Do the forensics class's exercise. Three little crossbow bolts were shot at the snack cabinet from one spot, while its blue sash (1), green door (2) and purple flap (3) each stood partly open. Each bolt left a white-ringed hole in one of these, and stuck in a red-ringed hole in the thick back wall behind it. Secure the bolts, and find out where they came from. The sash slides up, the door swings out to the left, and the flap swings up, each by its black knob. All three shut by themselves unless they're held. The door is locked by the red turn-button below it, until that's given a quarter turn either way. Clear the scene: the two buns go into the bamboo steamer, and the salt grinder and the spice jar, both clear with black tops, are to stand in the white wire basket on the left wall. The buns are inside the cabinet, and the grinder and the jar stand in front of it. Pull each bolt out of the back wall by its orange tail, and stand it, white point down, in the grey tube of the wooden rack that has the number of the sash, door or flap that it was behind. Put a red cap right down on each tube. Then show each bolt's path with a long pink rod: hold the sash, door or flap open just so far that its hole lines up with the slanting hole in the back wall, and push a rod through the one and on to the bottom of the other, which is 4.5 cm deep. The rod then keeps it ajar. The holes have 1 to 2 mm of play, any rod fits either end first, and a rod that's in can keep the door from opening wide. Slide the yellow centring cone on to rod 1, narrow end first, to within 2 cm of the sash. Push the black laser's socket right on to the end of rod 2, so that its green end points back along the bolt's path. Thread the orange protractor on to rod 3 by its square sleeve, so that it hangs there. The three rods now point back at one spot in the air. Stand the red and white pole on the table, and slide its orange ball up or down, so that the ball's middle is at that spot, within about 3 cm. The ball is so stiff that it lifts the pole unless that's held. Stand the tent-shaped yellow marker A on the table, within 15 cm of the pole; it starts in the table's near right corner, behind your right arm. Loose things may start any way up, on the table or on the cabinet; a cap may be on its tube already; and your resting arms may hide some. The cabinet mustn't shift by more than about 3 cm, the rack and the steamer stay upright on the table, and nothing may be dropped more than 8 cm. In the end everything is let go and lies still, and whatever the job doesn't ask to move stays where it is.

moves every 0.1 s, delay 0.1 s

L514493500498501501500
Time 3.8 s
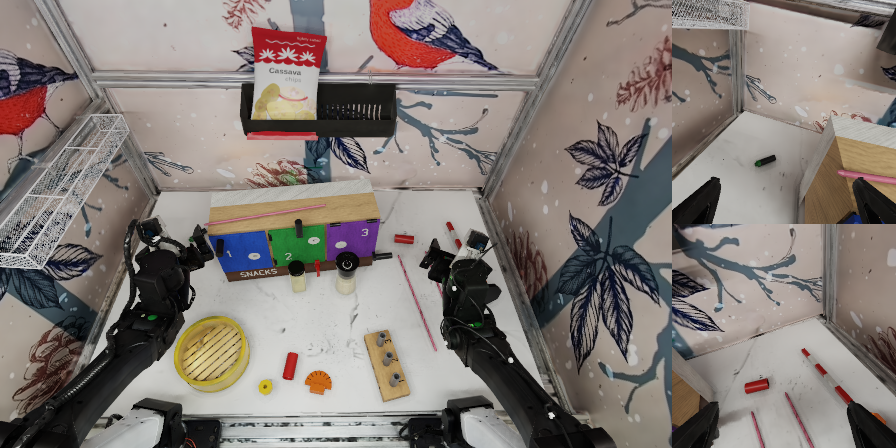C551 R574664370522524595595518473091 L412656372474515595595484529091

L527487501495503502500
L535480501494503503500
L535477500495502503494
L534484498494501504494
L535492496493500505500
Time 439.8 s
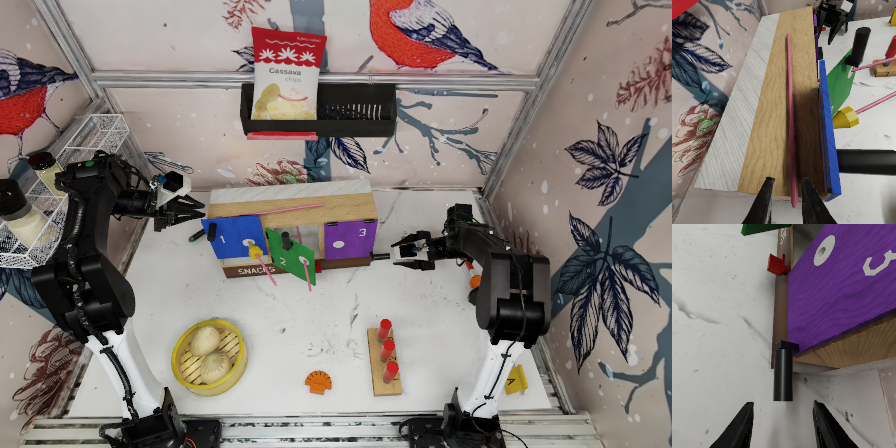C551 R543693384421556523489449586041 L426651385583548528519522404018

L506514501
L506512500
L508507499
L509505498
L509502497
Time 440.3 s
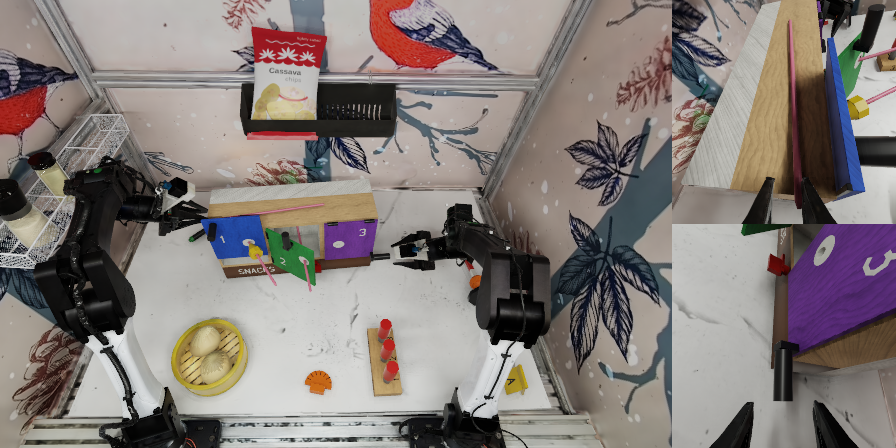C551 R543693384421556523489449586041 L426658387583548528520521404018

L508503497
L509505497
L509508496
L508507497
L507504496
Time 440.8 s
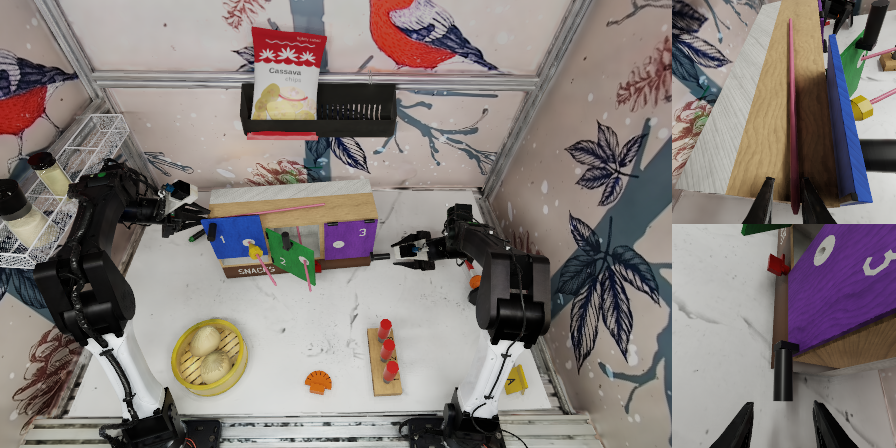C551 R543693384421556523489449586041 L427659387583547529521522405018

L506504496
L506504495
L506504495
L506504495
L506504496498501501482
L505504496497501500482
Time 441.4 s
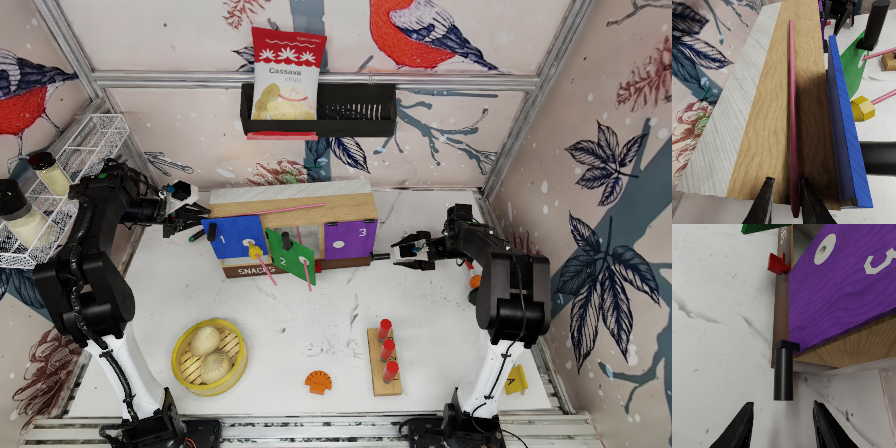C551 R543693384421557523489450586041 L427659387583547529520523405012

L502502497498500500495
L500502497498500500495
L500502497498500500495
L500502497
L500502498
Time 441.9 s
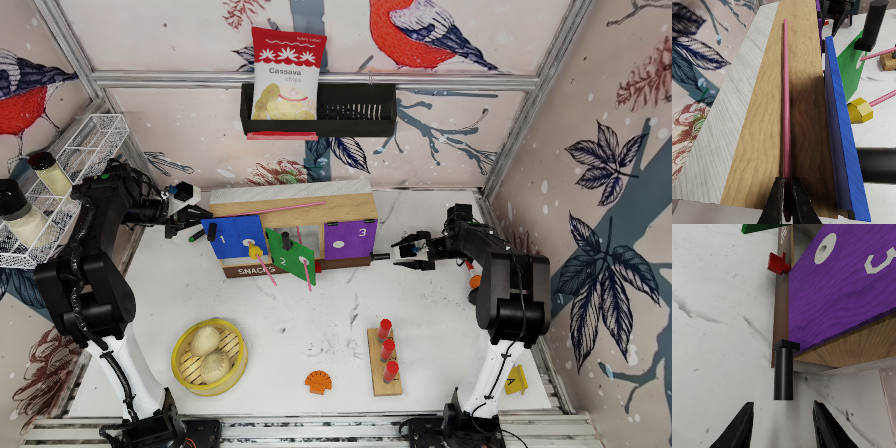C551 R543693384421557523489450586041 L428659387583547529520523405005

L500502498
L500502498
L500502498
L500502498
L500502498
L500502498
L500502499
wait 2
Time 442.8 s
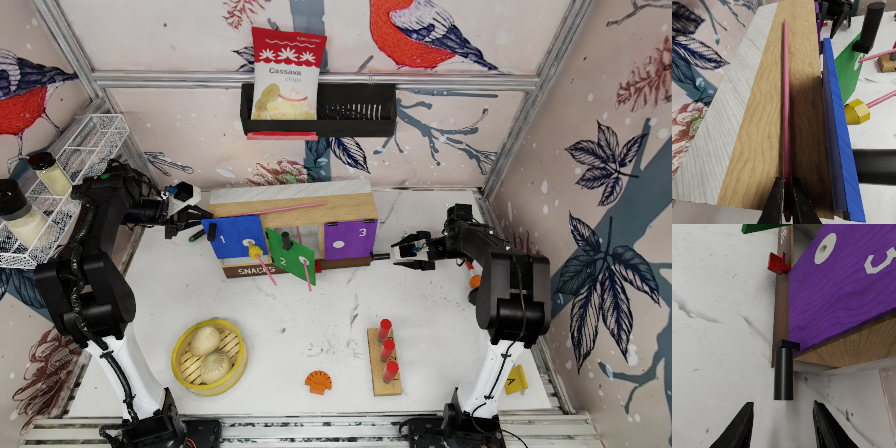C551 R543693384421557523489450586041 L428659386584547528520522405005

hold
L500493500
L500484500
L500473501502500501495
L499463505508500501495
L504455500511499502495
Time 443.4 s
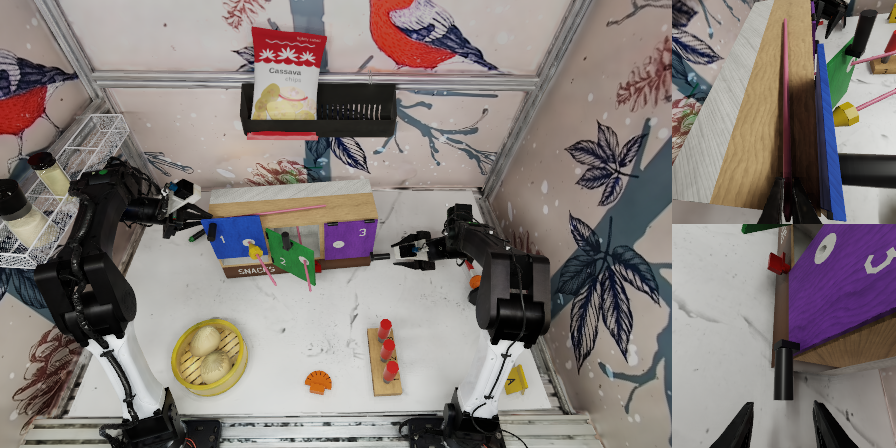C551 R543693384421557523489450586041 L429657384582551525519517403005

L510450495512498502495
L510456495512498501495
L517453487513497503495
L521454481512495504495
L525459478510495504495
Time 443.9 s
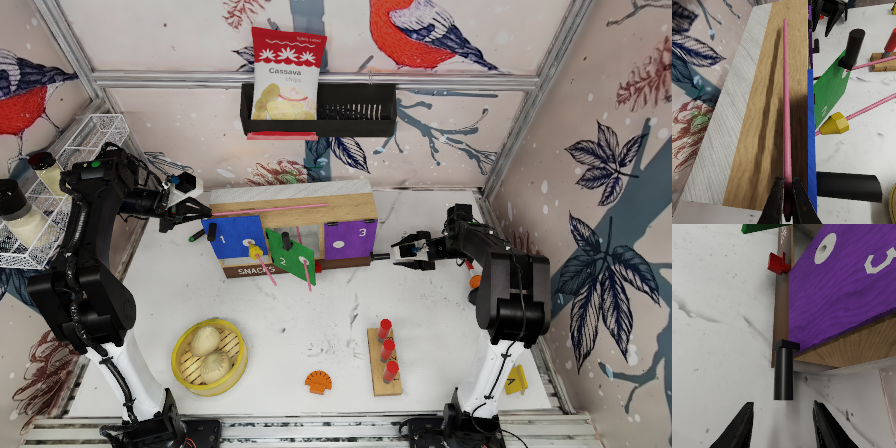C551 R543693384421557523489450586041 L431649381578556528519521404005

L528459476509494504495
L525463478509493504495
L525466479508492505495
L516468491511493503495
R494504502 L515468491511492501495
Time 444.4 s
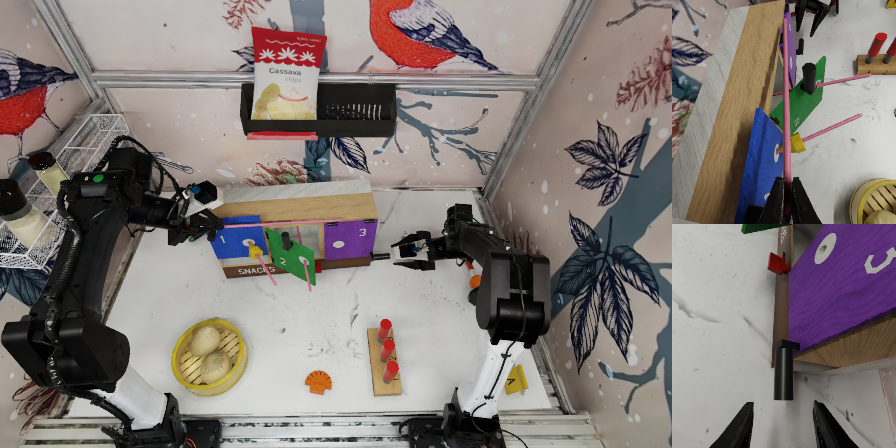C551 R543693384421557523489450586041 L443642366570565530521521405005

R488509504 L516470487510491500495
R482513505 L521470481510490500495
R484513502 L518467487512493498495
R482513501 L516468486511491497495
R483513503 L516473485510489495495
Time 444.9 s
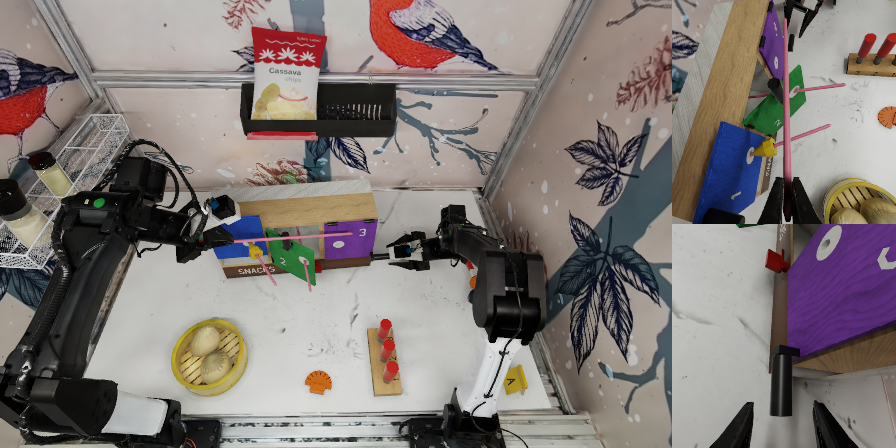C551 R539696385421557524489449585041 L450639354561571535527522406005

R481514504 L521477478508488494495
R484512502 L517473486510490493495
R490508501 L514471488511489491495
R495504500 L515476487509488490495
R496503499 L519481479506488490495
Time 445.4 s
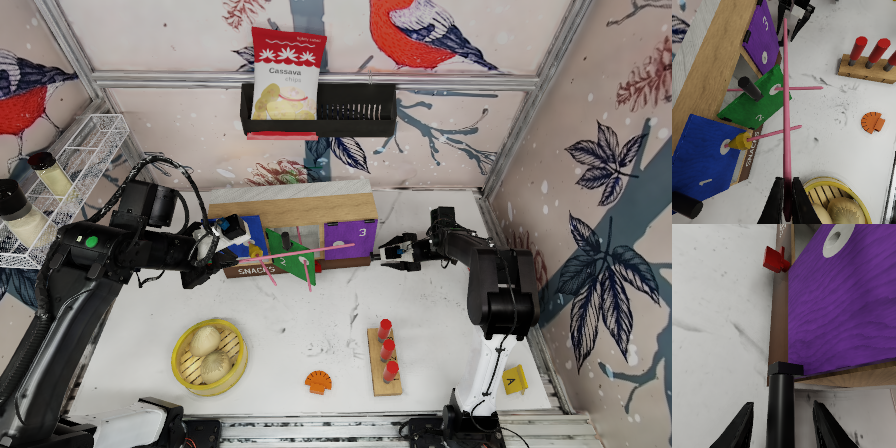C551 R535699387421557524489449585041 L455640342556574537535519408005

R496504498 L517475487508490489495
R496504497 L514477489507488487495
R497503497 L514483487504487486495
R497502497 L518488479502487485495
R499501499 L516481487504489485495
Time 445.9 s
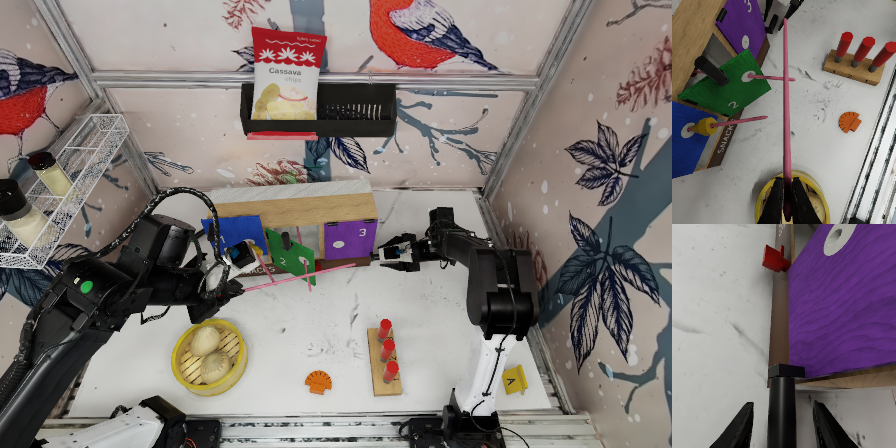C551 R535700387421557524489450586041 L459645328552577537544513411005

L514483489503487483495
L514488488501485483495
L517495480498486483495
L516486489500488482495
R500500500501500500460 L515487492499485482495
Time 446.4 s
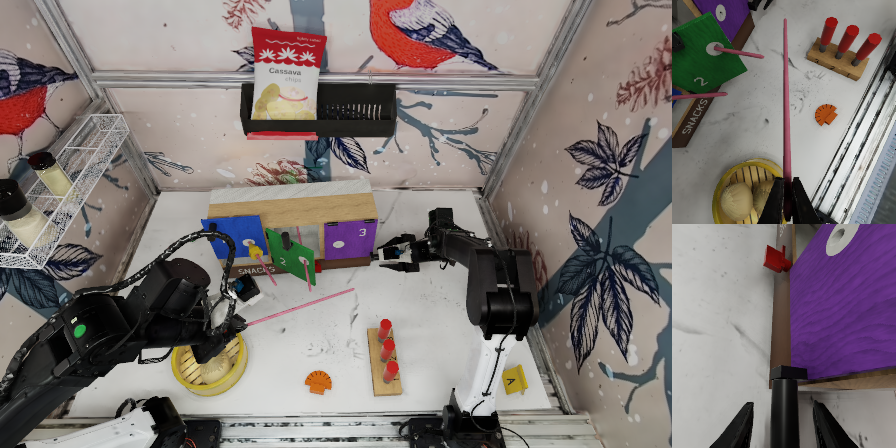C551 R534700386421557523489450586041 L461651314550579535552505415005

R500500500501500500460 L515492489496483482495
R500500500501500500482 L517497482494484482495
R500500499500500500484 L517500482492481482495
R500500499500500500484 L516501482491477482495
R500500499500500500484 L515499486492478483495
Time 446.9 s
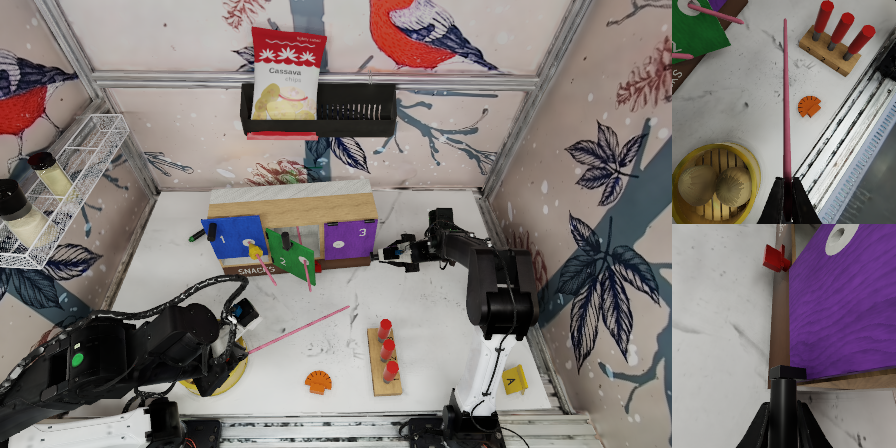C551 R534700387421557524489449585018 L462659304547581534563496422005

L517499487492474483495
L520499487492469482495
L528497488494467481495
L533495492496464480495
R501498492 L539490500500462477495
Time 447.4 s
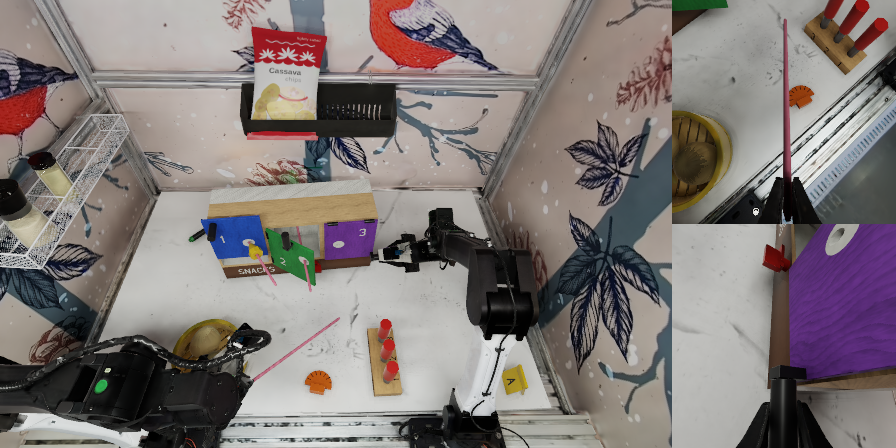C551 R534700387421557524489449585018 L465666294541582539578491439005

R502497485 L543485503502463475495
R503494477 L550480506505465472495
R503492473 L556475507506467470495
R504487467 L557477509507471470495
R504484466 L553477511506476471495
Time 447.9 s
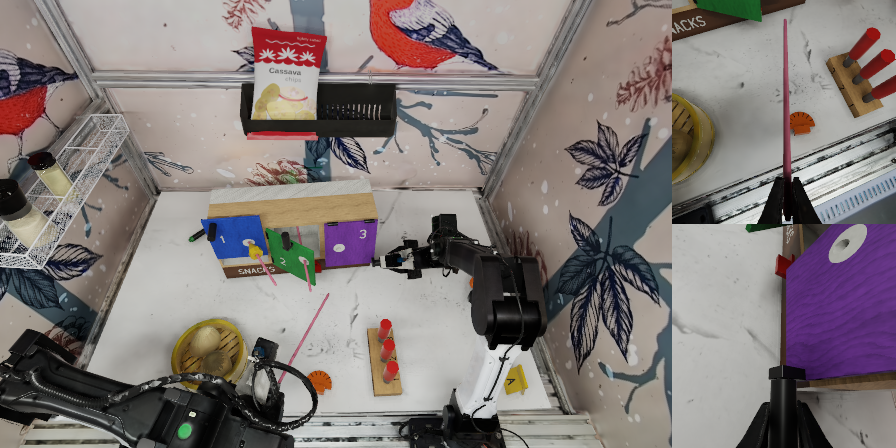C551 R535698380421556525490448585018 L477669294527574561595490470005

R504482466 L546479510505480473495
R502487477 L535479508503486477495
R502486482 L527481509501490480495
R502486484 L521482511499493482495
R502485483 L520483512499495484495
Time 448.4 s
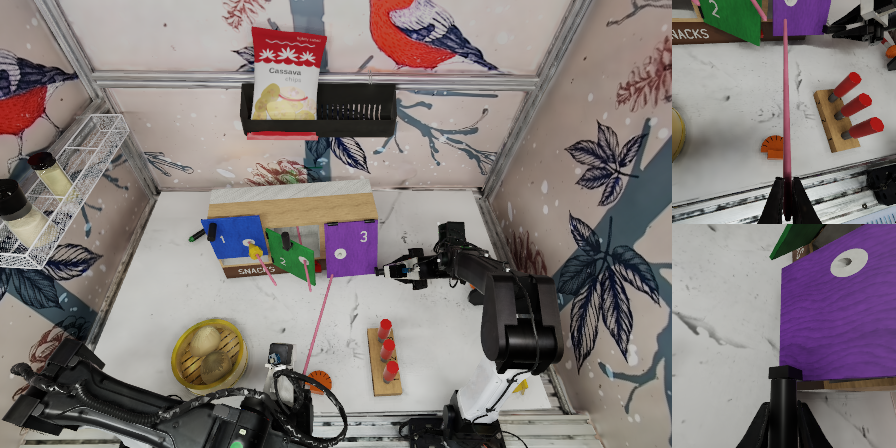C551 R536694371422557525489447584018 L487668297525565572597480484005

R501485484 L519485510498496485495
R501486487 L519486508499498486495
R501488488 L518486507499499487495
R501488489 L517487507499499488495
R501488489 L515488508499499489495
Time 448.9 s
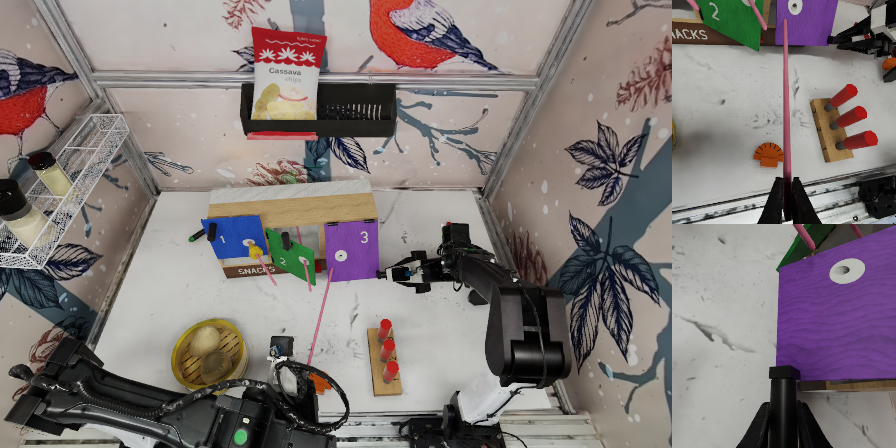C551 R537691367422557525489448585018 L489667300525564573596476487005

R501488489 L515489508499499489495
R501490490 L514489506499499489495
R501492492 L513489504499499489495
R500493494 L513488503499499489495
R500494495 L512488503499499489495
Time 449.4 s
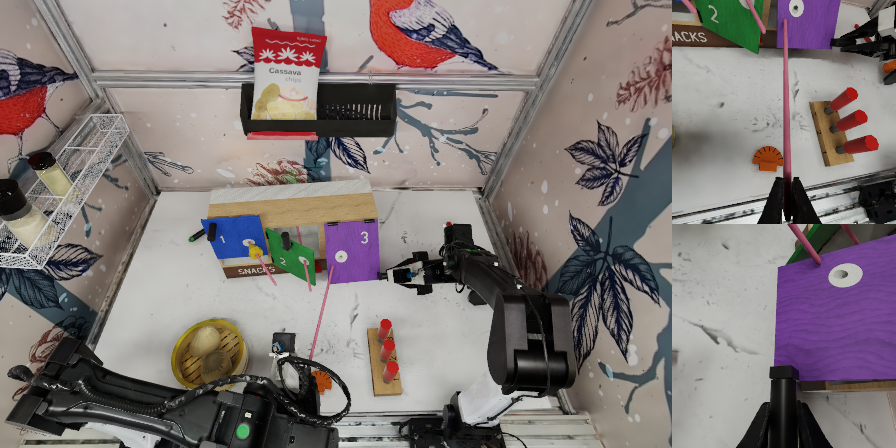C551 R537689365422557525489448585018 L489667301525564573596476488005

R500494495 L512488503499499489495
R500494495 L512488503499499489495
R500495496 L511489503499499490495
R500497497 L508491502499499493495
L506494501499499495495
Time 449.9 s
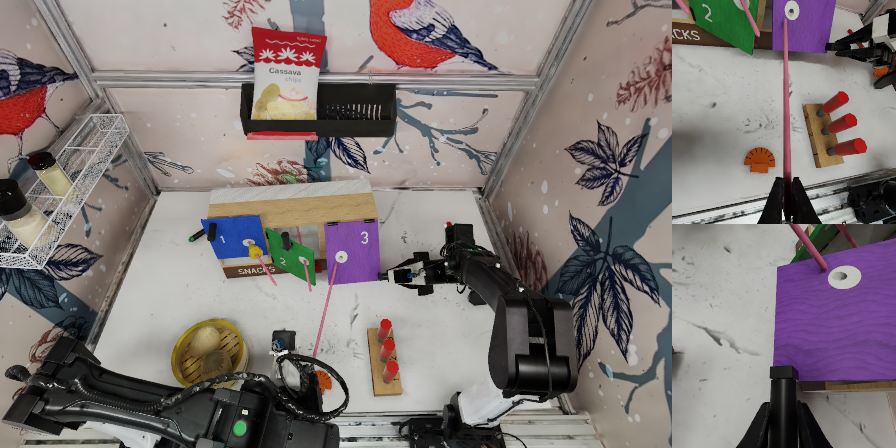C551 R537687364422557525489448585018 L491666302528562573595470488005

L504496500499500497495
L503497500
L502497499
L501497499
L501498498
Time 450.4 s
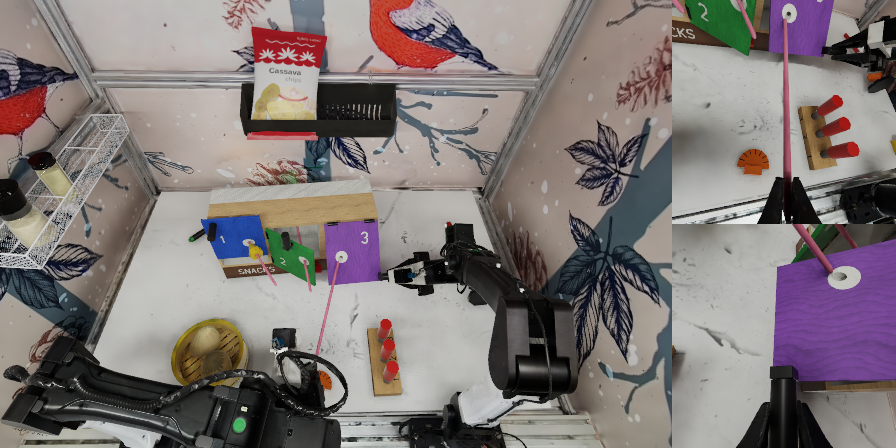C551 R537687364422557525489449585018 L492665302530562573594468489005

L501498498
hold
hold
hold
hold
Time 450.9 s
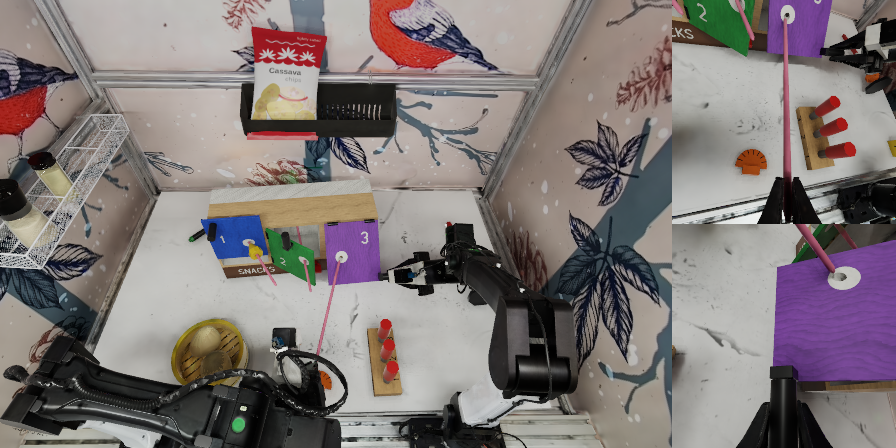C551 R537687364422557525489449585018 L493664302530562573594467489005

L500501500
L501500501
L502500501
L503500501
L503502503
L503503505
L503504506
L504504506
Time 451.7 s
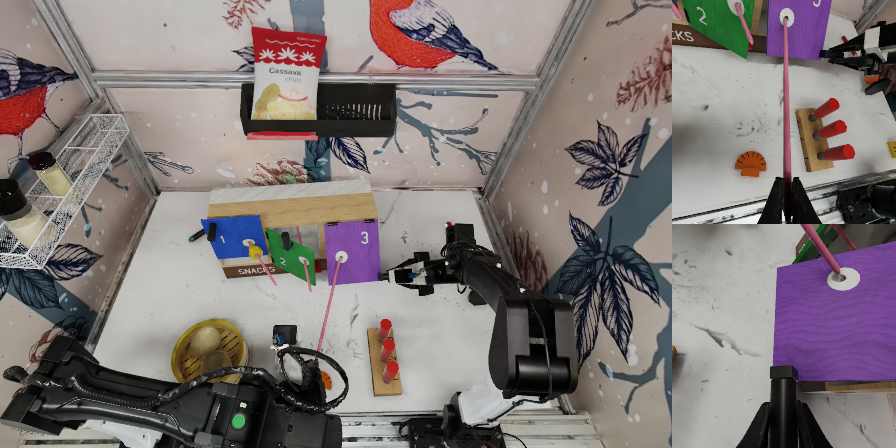C551 R537687363421557525489448585018 L493664303530562573594467489005

L504504506
L503504507
L502504506
L501504504
L501505502
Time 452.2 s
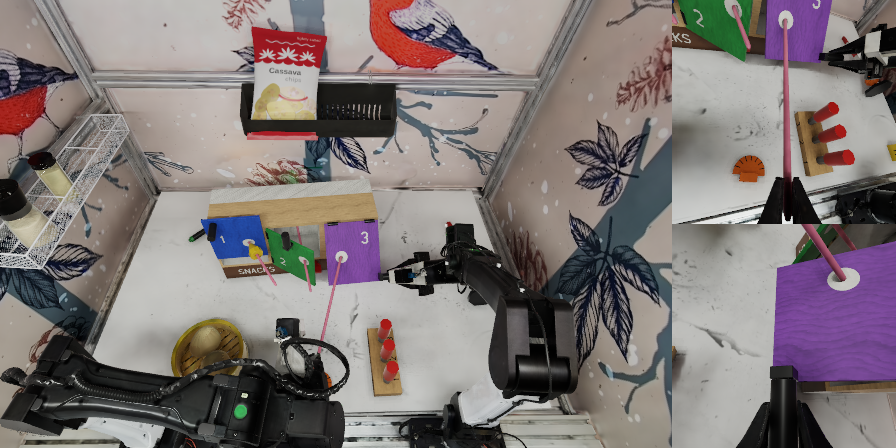C551 R537687363421557525489448585018 L494663305530562572594467489005

L501505501
L500505501
L500505501
L500504501
L500503500
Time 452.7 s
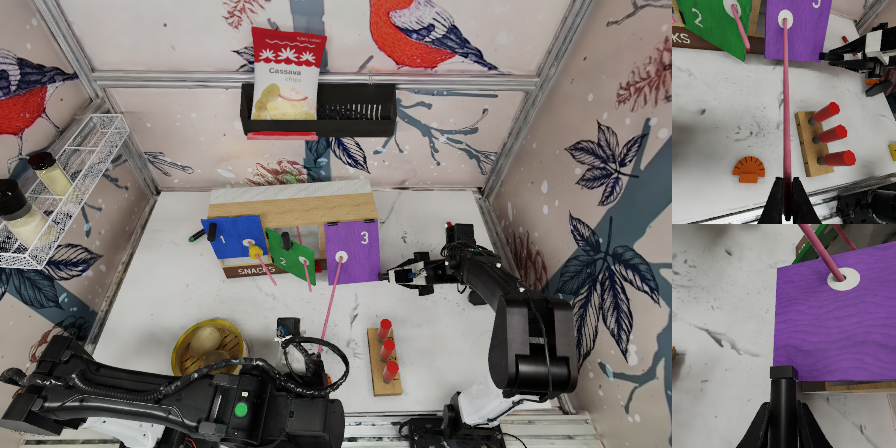C551 R537687364421557525489448585018 L494664306531562572594467489005

L500502499
L500502499
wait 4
L499502501
L499502502
L500503503
L500502505
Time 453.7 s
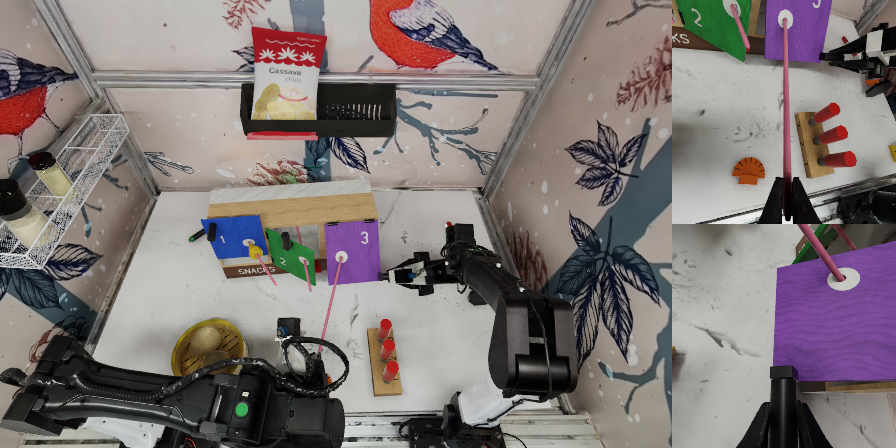C551 R537687364421557524489448585018 L494665306531562573594467489005

L502504515500500500495
L503505524
L505507533
L507507537
L507507539
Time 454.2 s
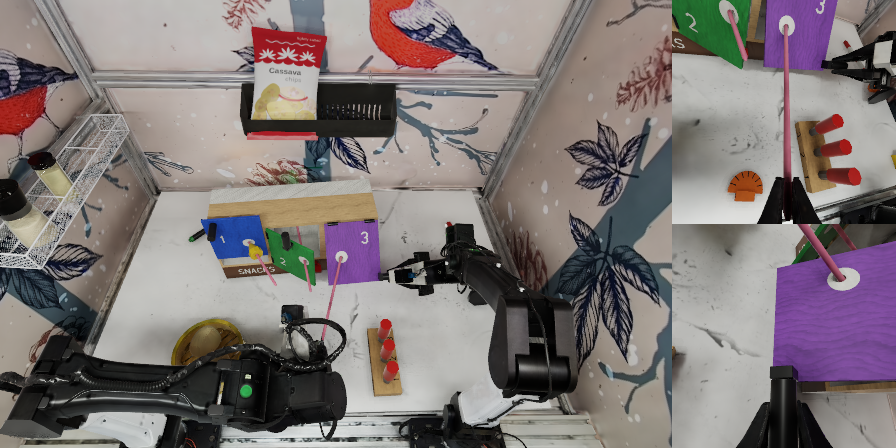C551 R537687364421557524489448585018 L496666314531562573593466490005

L507507539
L507508539502501502495
L507509536502501503495
L506509529502501503495
L506507524
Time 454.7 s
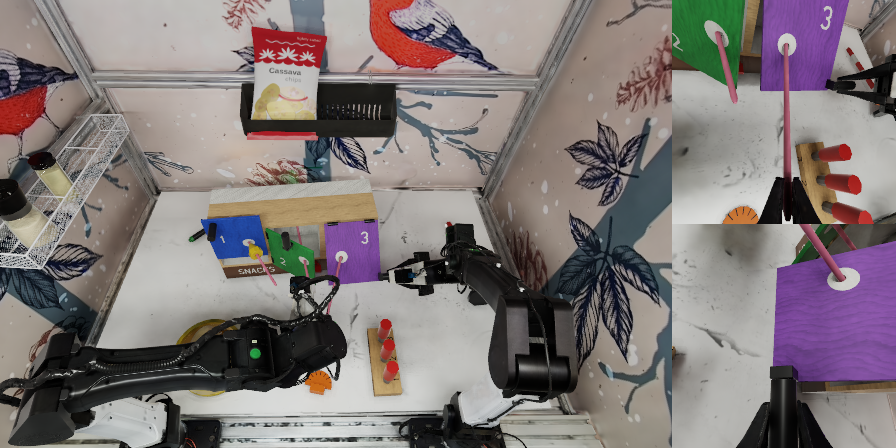C551 R537687364421557524489448585018 L498669330531562572593466489005

L505506521
L505505519
L505505517
L504504512
L504503511
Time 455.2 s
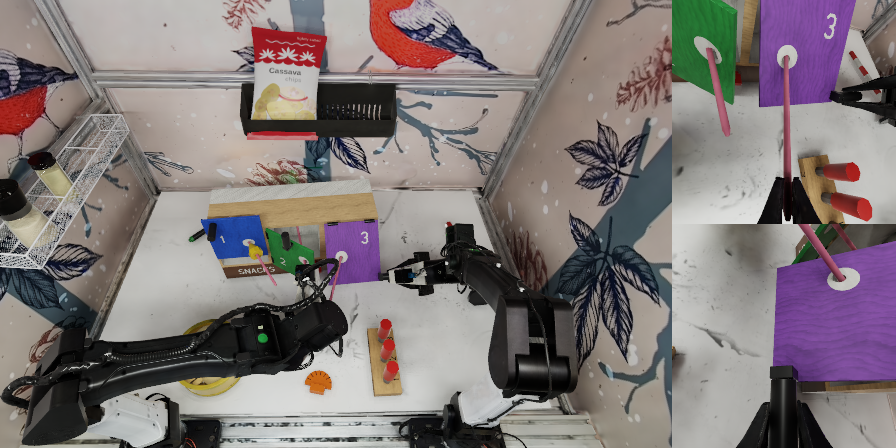C551 R537687364421557524489448585018 L499670335531562572594467488005

L504503510
L504503512
L504503513
L504503511
L503502508
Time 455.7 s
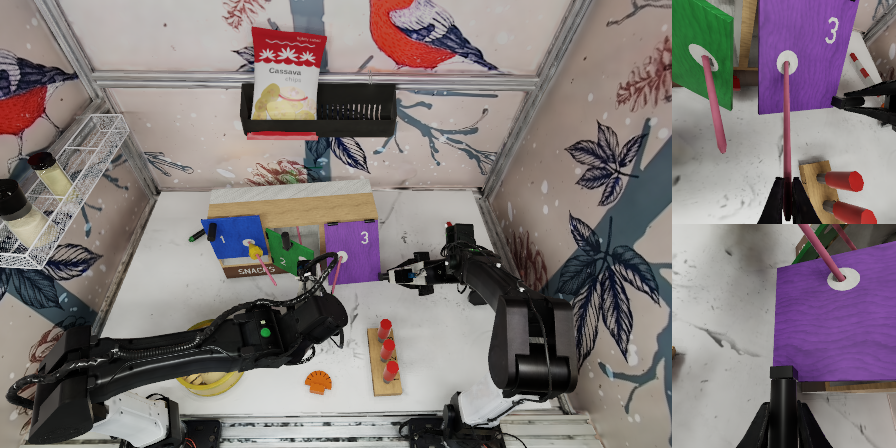C551 R537687364421557524489448585018 L499671339531562572594467488005

L503501506
L503501505
L503501504
L503501504
L502501503
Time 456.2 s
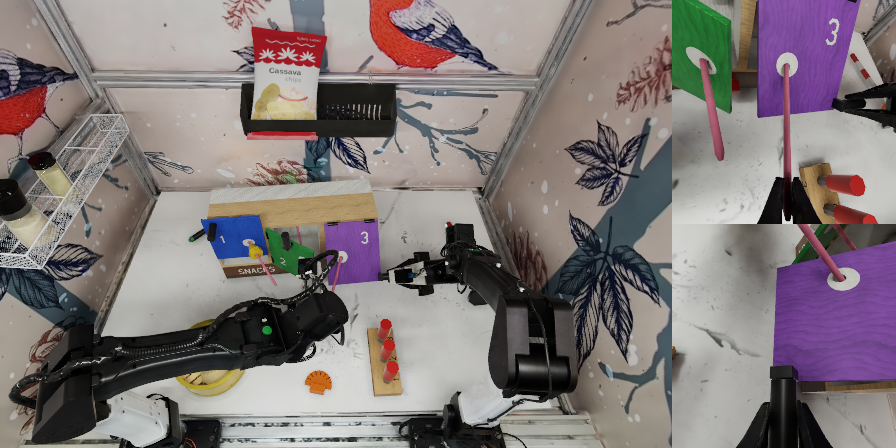C551 R537687364421557524489448585018 L500671339531562572594467488005

L501500502
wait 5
L500500500
L500501500
L499501501500499501495
L500501503
L500502505
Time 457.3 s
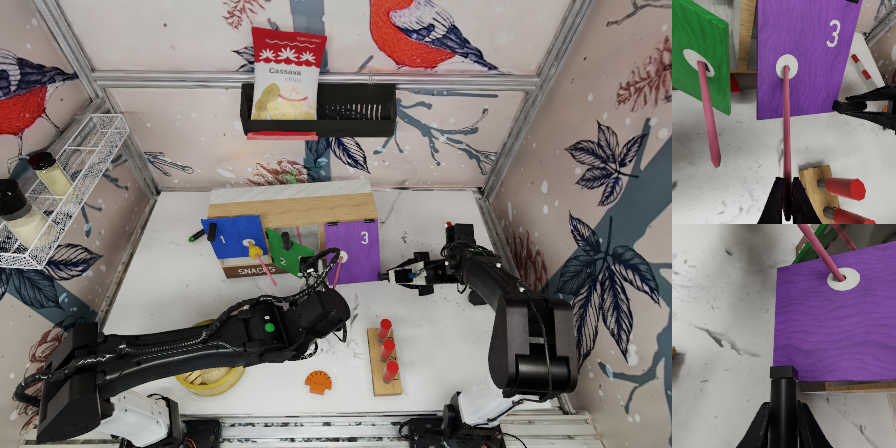C551 R537687364421557524489448585018 L500671340530562572594468488005

L500502507
L500502508
L500503509
L501503509
L501503509
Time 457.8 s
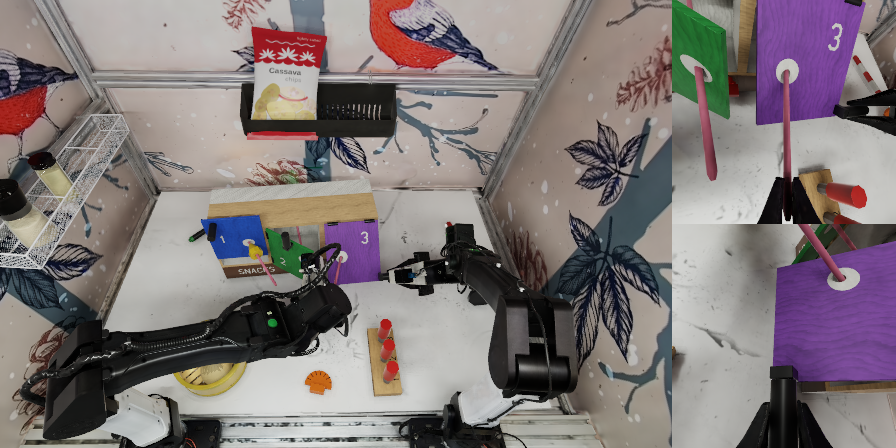C551 R537687364421557524489448585018 L501672343530562572594467489005

L501503510
L500503510
L500503511
L500503508
L500503506
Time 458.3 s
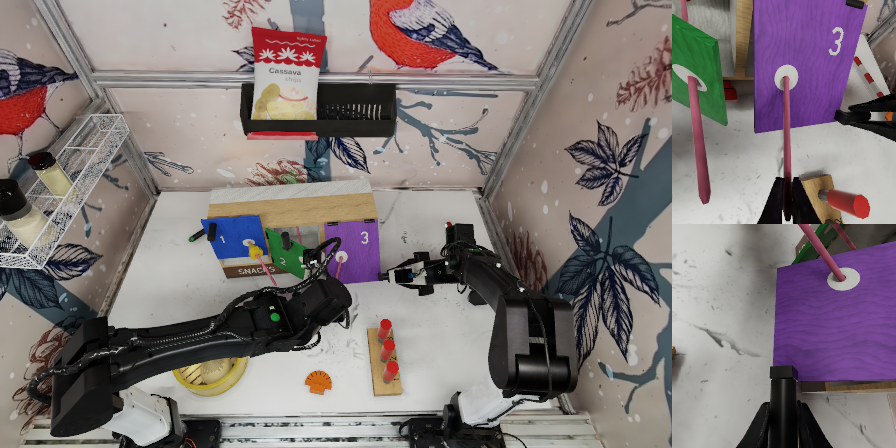C551 R537687364421557524489448585018 L501672345530562572594468488005

L499502505
L499502504
L499502504
L499502504
L499502504
L499502503
L499501501
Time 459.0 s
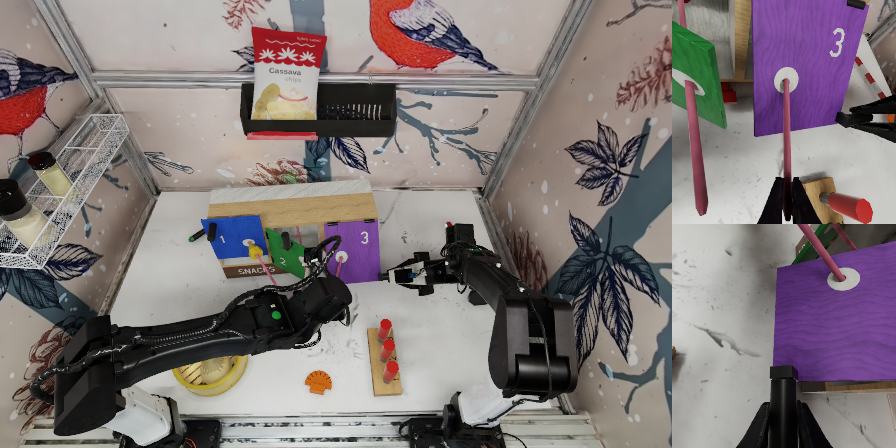C551 R537687364421557524489448585018 L501672346530562572594468488005

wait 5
L498500502
L497499504501498500496
L498500508
L498501512
L499501515
L500501517
L500501516
L500501516
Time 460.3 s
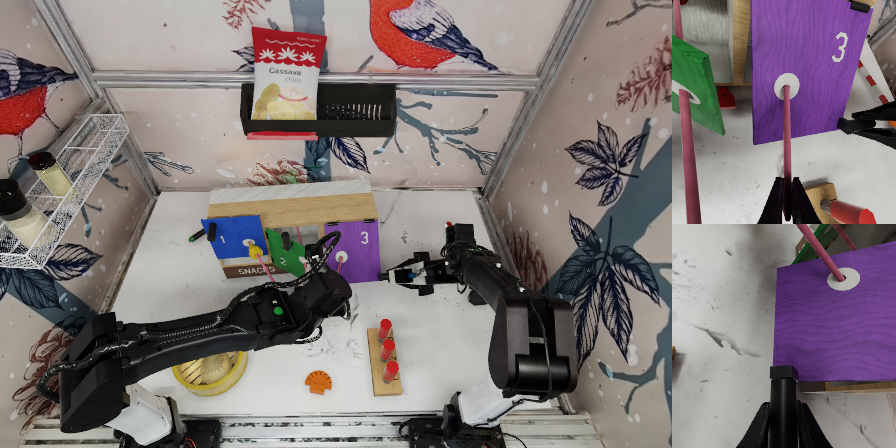C551 R537687364421557524489448585018 L502673350530562572594468488005

L499500514
L499500513
L499500513
L499500513
L499500511
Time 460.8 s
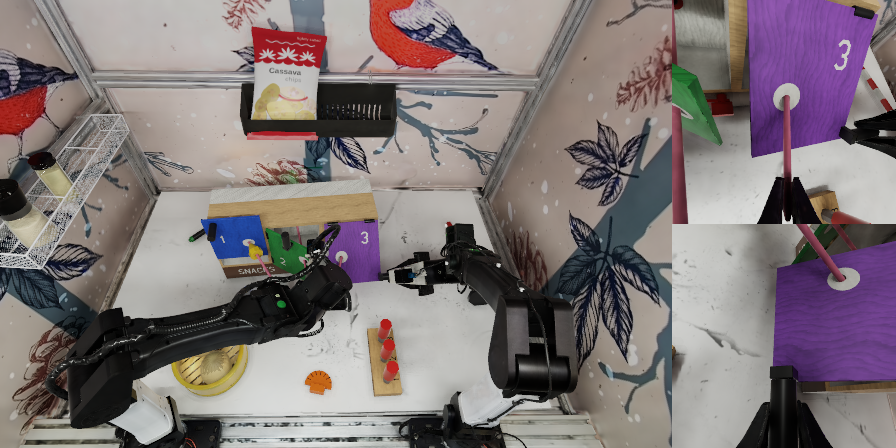C551 R537687364421557524489448585018 L503674353530562572594468488005

L498500508
L498500506
L498499506
L498499506
L498499506
L498499505
L498499505
L498500505
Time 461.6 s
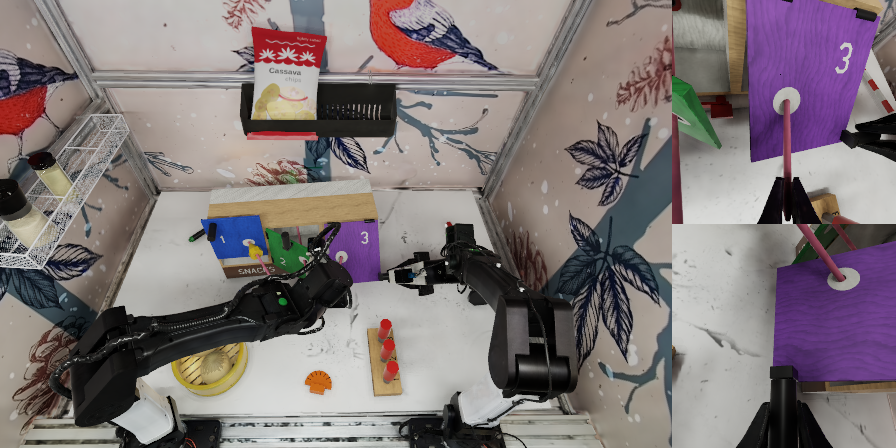C551 R537687364421557524489448585018 L503674354530563572594468488005

L498499505
L498499505
L498499505
L498500505
R499502502 L498499504
R499503503 L498499503
R499504504 L497499503
R499506505 L497499504
R499505505499500500526 L497499503502498500522
R499505505499500500526 L498499503502498500522
R499504504500500500521 L499498503502499499516
R499501505 L506495495501503498500
R499500505 L507494493501504498500
R499500505 L506495493500504498500
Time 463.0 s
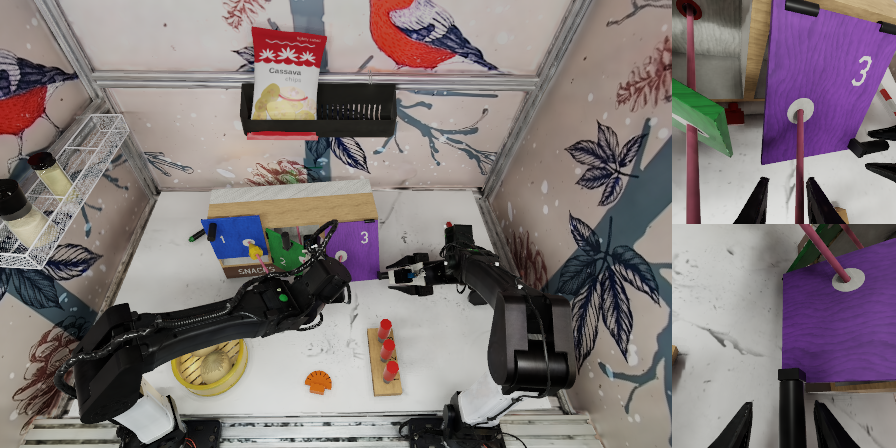C551 R537689363421557523490450586042 L500675357525562574595470493025

R499500504 L506496493500503498500
R499500504 L504497494500503499500
R499500503 L499486495
R500499503 L494476498
R513483495500500499500 L495464501500500501500
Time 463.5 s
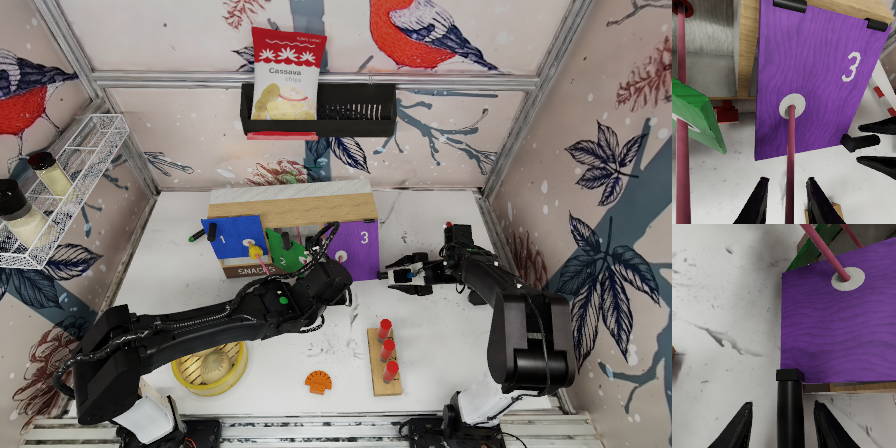C551 R537689364421557524489450586042 L501673355528561574594468491025

R526467487499501497500 L498456505500498504500
R509453479496503493500 L504451513499495507500
R487445470494504488500 L504456519498490512500
R468456461491504489500 L488478519497490513500
R466471461487506491500 L470498515495491511500
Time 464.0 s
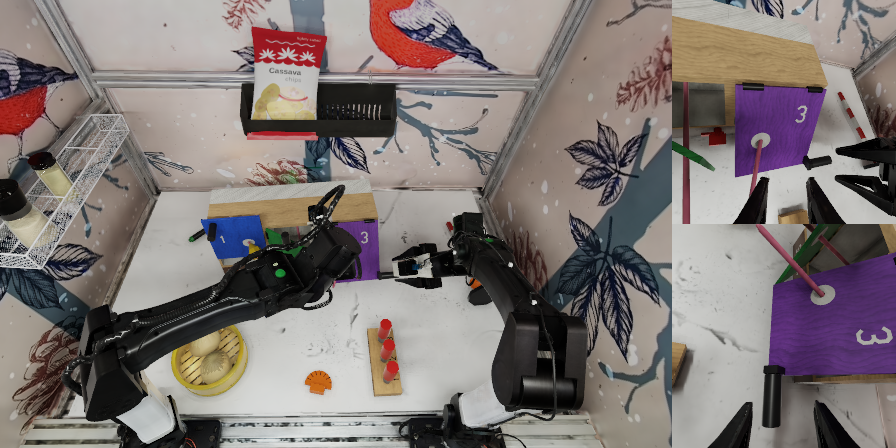C551 R537675361426562525487450585042 L506650360527558577594466492025

R475487465484510493500 L455506511495492509500
R486496477486510495500 L462501510497493505500
R485498476488509496500 L465492508499495500500
R483498473489508497500 L467489507499497498500
R476499466489507498500 L464489509499497497500
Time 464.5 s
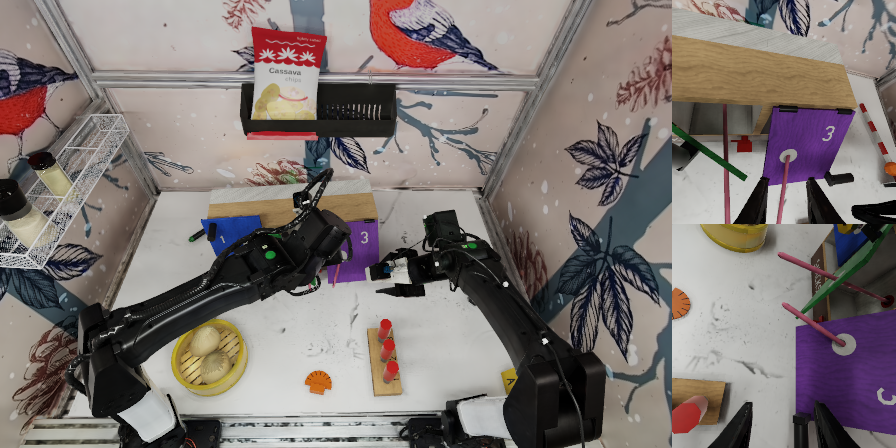C551 R525670349432571518487464592042 L495649364518561577595470502025

R484501473491506498500 L473491509
R486506474490507499495 L485496505
R485509474489507499495 L496502501
R480512467488506499500 L500505500498502502500
R484506476492505500500 L500504501
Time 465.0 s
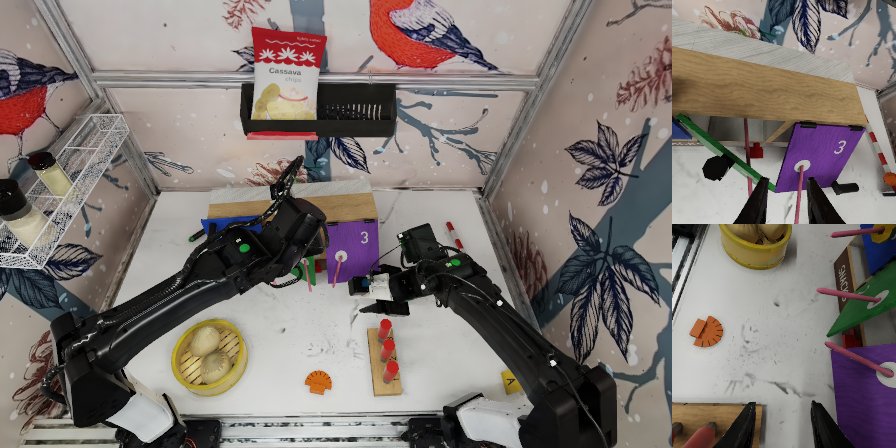C551 R515672336434575510489477597038 L487646367517560578594467505025

R486507479493507501500 L499502501
R486510478493508502500 L499502501
R482515470491507502500
R486509479494506502500
R488510483494508502500 L499502501
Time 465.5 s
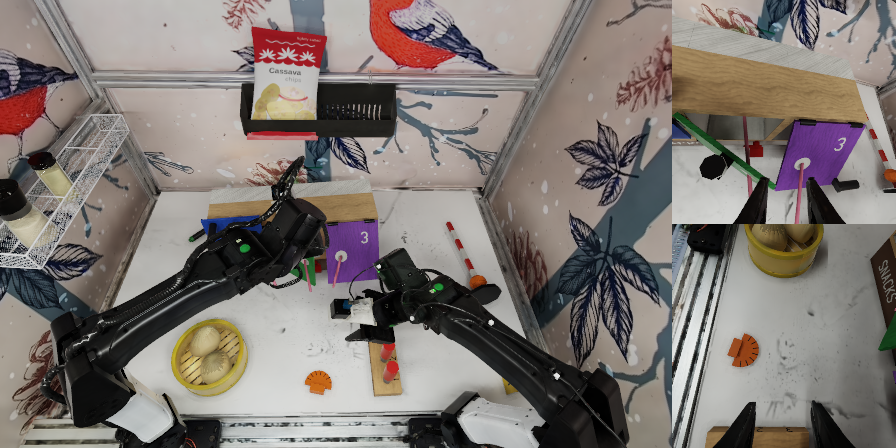C551 R508679322436577500492493599038 L487646366518561577594467504025

R488514482494509502500
R487521474492509502500
R490514482494509503500
R493515487495512503500
R494518488495514504500
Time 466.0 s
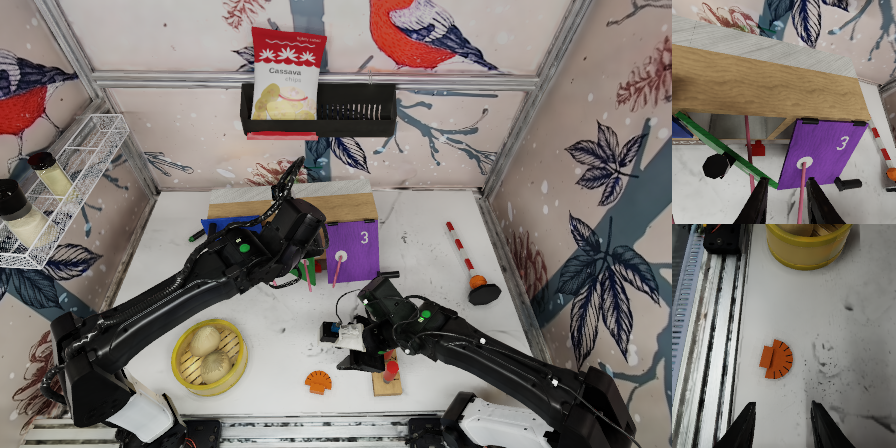C551 R505687312437578496498504600038 L487647366517562577595468504025

R495524483493514503500
R494525487494514503500
R490521495496513504500
R489516500498512505500
R490506505501509505500
